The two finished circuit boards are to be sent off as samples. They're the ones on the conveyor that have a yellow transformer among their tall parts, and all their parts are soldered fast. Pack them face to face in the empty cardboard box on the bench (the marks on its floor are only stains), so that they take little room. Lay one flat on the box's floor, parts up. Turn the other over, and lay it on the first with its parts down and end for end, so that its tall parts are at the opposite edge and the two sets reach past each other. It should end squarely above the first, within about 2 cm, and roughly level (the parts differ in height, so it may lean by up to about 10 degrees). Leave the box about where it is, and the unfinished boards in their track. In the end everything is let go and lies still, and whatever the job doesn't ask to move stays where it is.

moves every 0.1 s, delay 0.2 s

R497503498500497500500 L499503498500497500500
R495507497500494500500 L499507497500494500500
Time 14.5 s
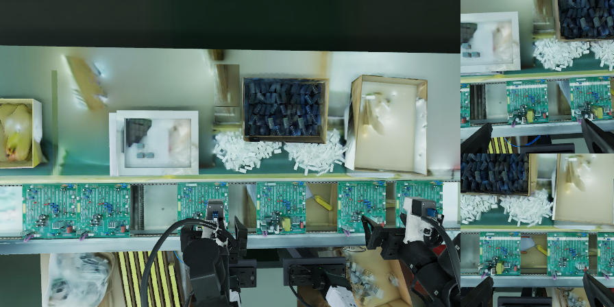C593 R598648211497589545600502502092 L498648211501589546600500498092

R488514493501487500500 L497513493500488499500
R482517491503481501500 L496514491502482500500
R477519487503476501495 L495516487502477500495
R474520487504473501495 L494517486502474499495
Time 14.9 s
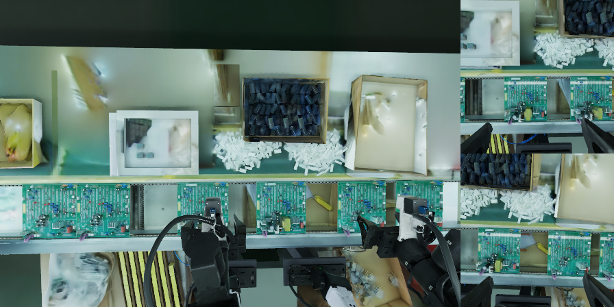C593 R597653210495590543600502507092 L497654210499591542600499505092

R473522487504471501495 L492519486501472499495
R471523487504469502500 L492520486501471499500
R470523487504468502500 L491521487502470500500
R470523488504468502500 L491520487502470500500
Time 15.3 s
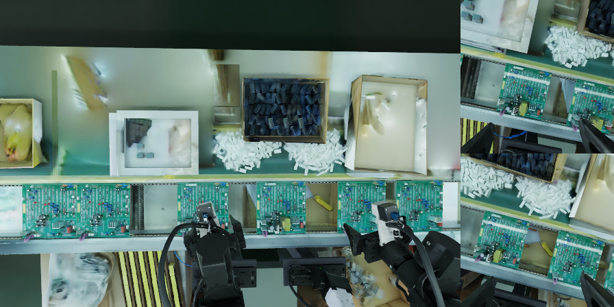C593 R591662205485590540595503530086 L496662205490592538596499528086

R470522488505468502495 L491520487502469500494
R471522487505469502495 L490520487503469500494
R471522487505469502495 L490520488503469500495
R471522487505469502500 L491520488503470501500
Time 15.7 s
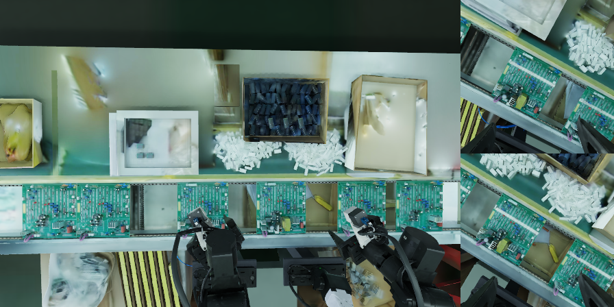C593 R584671200472590534583504556082 L495672200481593531584500554081

R471523487505469503500 L491520488503470501500
R472523486505470503500 L491520488503470501500
R472523486505470503495 L491520488504470501495
R472523486505470503495 L492520489504470501495
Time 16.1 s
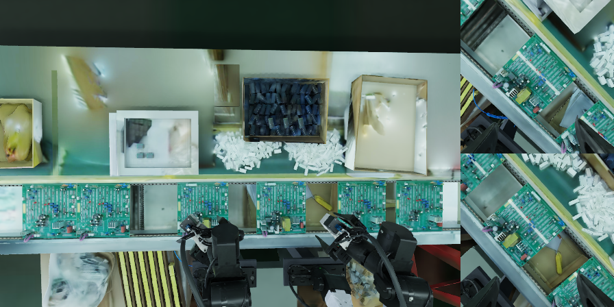C593 R576681196463590525563505578078 L493681195473594521566502575078

R472523486505470504495 L492521489503470501495
R473523485504471504500 L492522490503471501500
R473525485503471504500 L492524490502471501500
R474526485502471504500 L492525488501471501500
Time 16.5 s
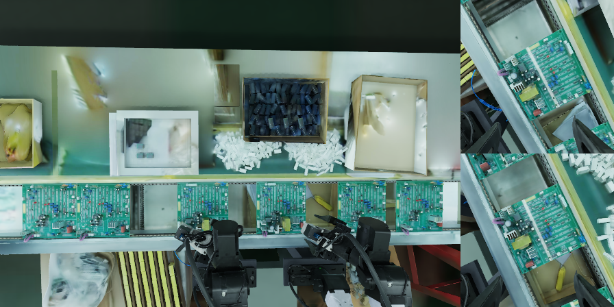C593 R569690191456589515538503593072 L491689190469594512541502591072

R477528486501475503500 L492525489502473501495
R481526489501479503500 L492523492502476501495
R486520491501485503500 L493517494502481502500
R490516494501490503500 L494516497502486502500
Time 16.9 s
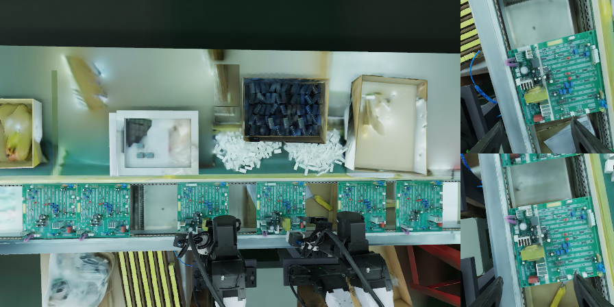C593 R562699187453588503512502599071 L491698186468595502517504599068

R492514496501494504500 L494514499502491502500
R493513496500496503500 L494513499501493502500
R494511495499496503500 L495511499500495502500
R494509496499497503500 L495510499501496502500
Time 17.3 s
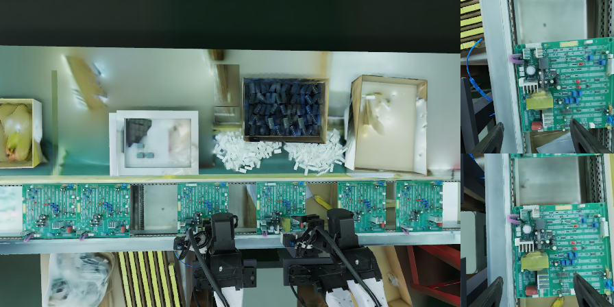C593 R560705186453588501503501600071 L490704185468595498504503600067

R495506497499497503500 L495506500501497502500
R495504497499497503500 L495505500501498502500
R495504497500497503500 L496506501501498502500
R495505497500498503500 L496508500
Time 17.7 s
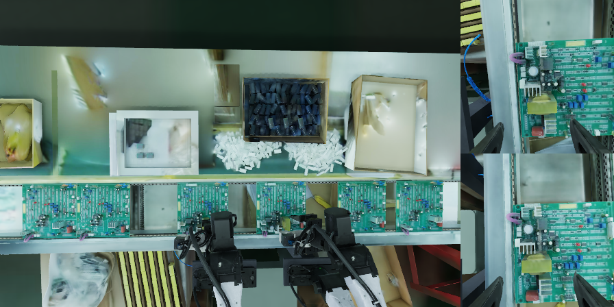C593 R560708186453588500502501600071 L490707184468595498502503600067

R495504497499498503500 L496506500
R495502498499498503500 L496503501
R495501498499498503500 L496501501
R494500498500498503500 L496500501
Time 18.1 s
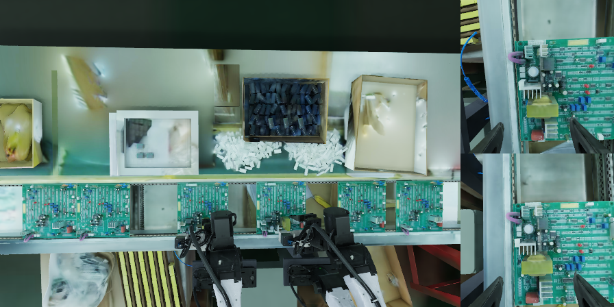C593 R560709186453588499501501600071 L490710184468595497501503600067

R494500498500498503500 L496500501
R495500498500498503500 L496500502
R495500498500498503500 L496500502
R495499498500498503500 L496500502
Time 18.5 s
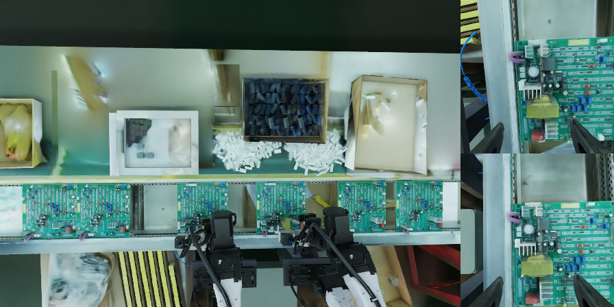C593 R560709186453588499501502600071 L490710184468595497501503600067

R495499498500498503500 L496499501
R495500498500498503500 L496499501
R495500498500498503500 L496500501
R495500498500498503500 L496499501
R495500498500498503500 L496500500
R495500498500498503500 L497499500
R496499498500499503500 L497499500
R497499499 L497499501
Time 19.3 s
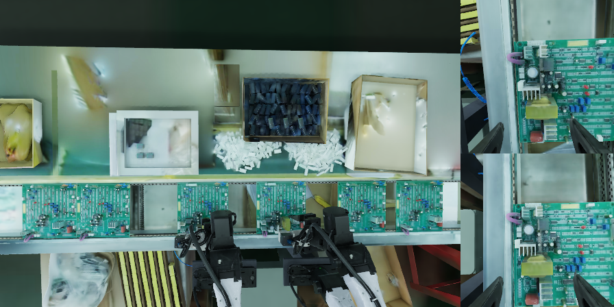C593 R560709185452588499501501600071 L490710185468595497501503600067

R498500499 L497499501
L497499501
L497499501
L497499501
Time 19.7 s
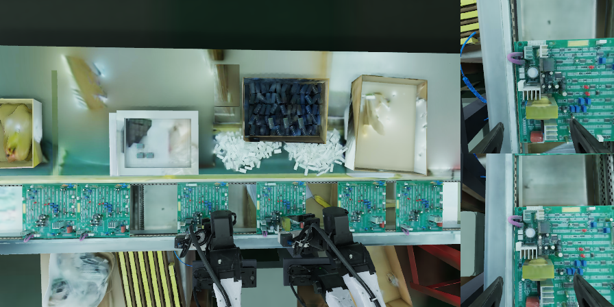C593 R559709185451587499500502600071 L490710184468595497500503600067

L497499501
L498499501
hold
hold
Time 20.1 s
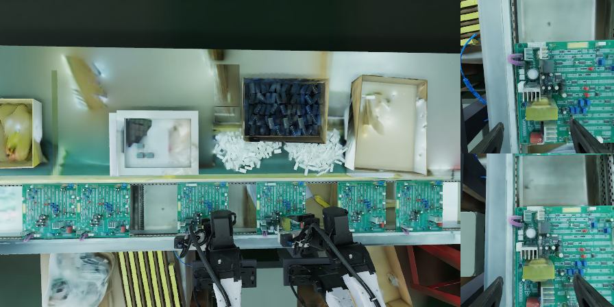C593 R559709185450587499500502600071 L489710185467594497500503600067

hold
R500503500 L500504502
R500506501 L501508503
R500513500 L502515501
R500518500 L503519499
R501517497 L503516498
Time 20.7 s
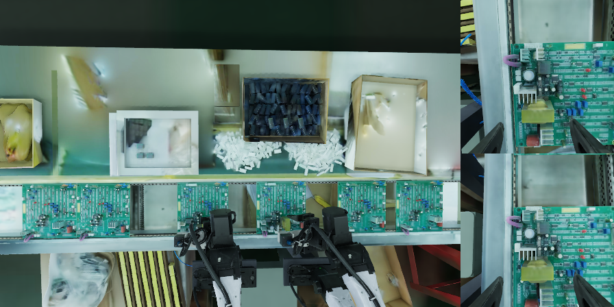C593 R559710186450587500500500600071 L489711186467594498499501600067

R501514497 L502513498
R501512499 L502511499
R501511499 L502511498
R501511499 L502510498
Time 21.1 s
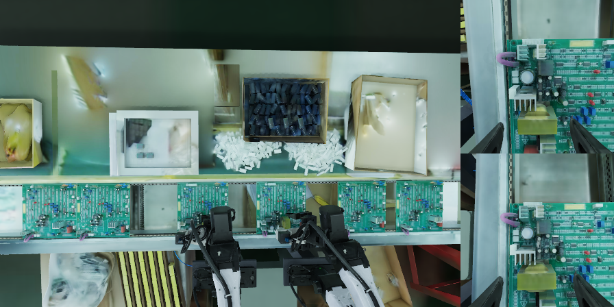C593 R559716186450587500500500600071 L489717186467594498498502600067

R501509499 L502508498
R501509499 L502507498
R501509499 L502507498
R501508499498499499500 L502506499
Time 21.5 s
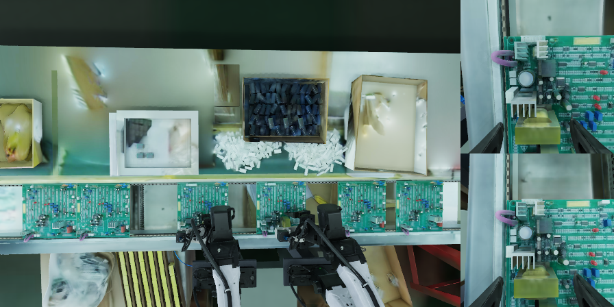C593 R559719186450587500500500600071 L489720186467594498498502600067

R501505498 L502504499
R501503499 L502502499
L502501499
L502501499
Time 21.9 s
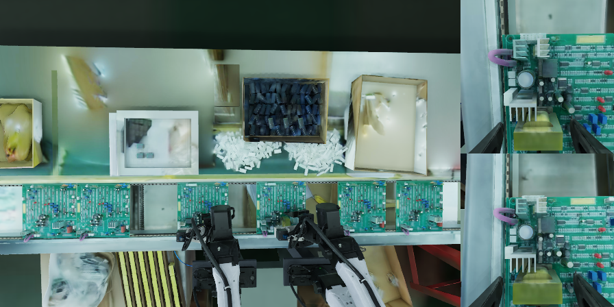C593 R559721185450587498499502600071 L489721186467594497498502600067

L502501499
hold
hold
hold
hold
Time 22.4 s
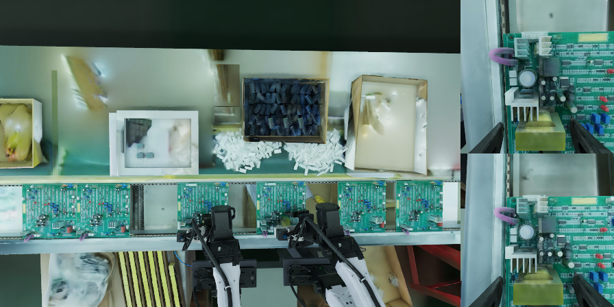C593 R559721185450587498499502600071 L489721185467594497499503600067

hold
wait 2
R501500501501500500460 L500500500500499500460
R500500501501500500460 L500500500500499500460
R500500501501500500460 L500500500500499500460
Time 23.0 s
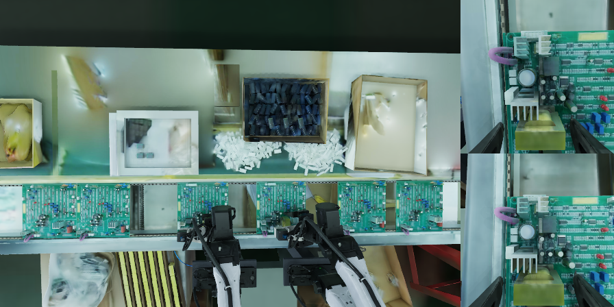C593 R559721185450587497499502600060 L489721185467594497499503600056

R500500501500500500460 L500500499499500500460
R501500501500500500460 L500500499499500500460
R500500501500500500460 L500500499499500500460
hold
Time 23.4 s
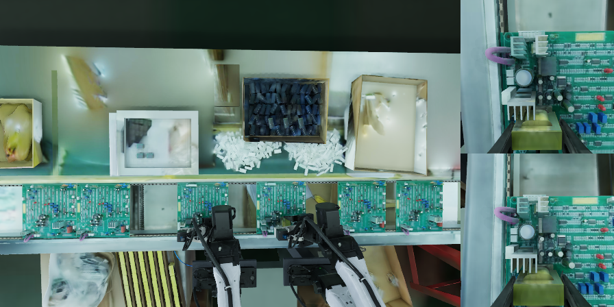C593 R559721185450587498499502600043 L489721186467594498499502600043

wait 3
R501496501 L500496500
R500492501 L500492501
R500481502 L500482502
R500471503 L499472502
R500460506503501501490 L499461504
R497452506504501503490 L498453504503500501490
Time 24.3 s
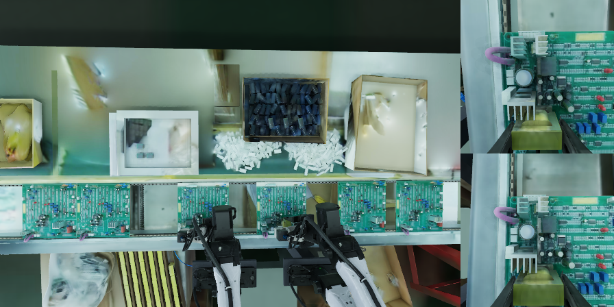C593 R559719184452587495498504600043 L490720185467594496498504600043

R498449511506501504490 L500450516508500502490
R500446518509500504490 L503447524512500502490
R507448519509500504490 L510450522511500502490
R513450518509500504490 L514452520509499502490
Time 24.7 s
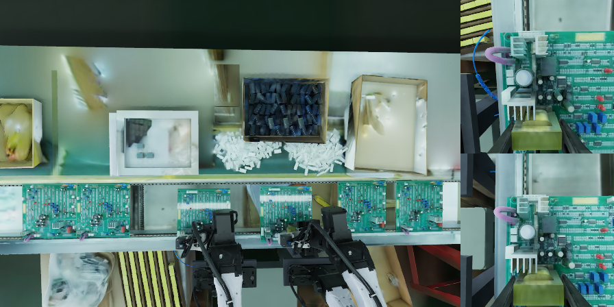C593 R561708182454588492499509600043 L491708182468594490499511599043

R518453519509500504490 L519454521510498501490
R520455520509499504490 L521457522510497501490
R521461524509502504490 L523463523511497499490
R521468527508504504490 L524468524511498496490
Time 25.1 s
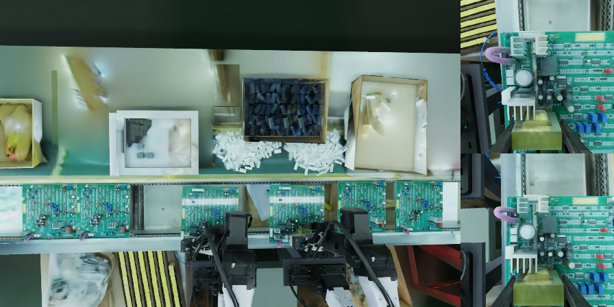C593 R566696185453588493501508600043 L496696185467594493502509600043

R521476531507508503490 L525473526513499493490
R521480534506512503490 L526477526514500491490
R521483537505515503490 L528481527515502489490
R521485540505518503490 L528482528516503487490
